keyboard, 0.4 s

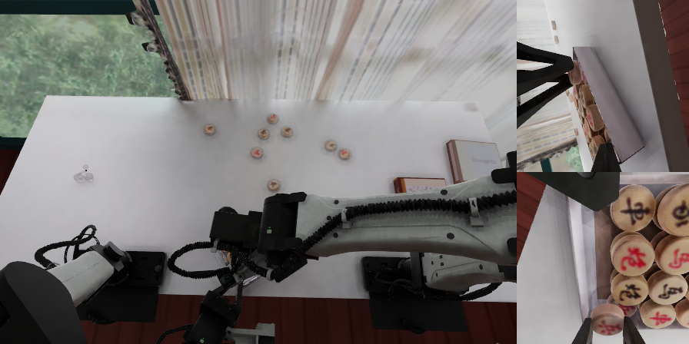R 27 576 72, 0 100 0, -52 0 85, 24. L -48 586 18, 43 44 79, -22 90 -38, 0. Camera 614, -1 91 41, 100 1 0

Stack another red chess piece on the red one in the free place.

R> a5 f1 w8 e1 j1 x6 L> f1
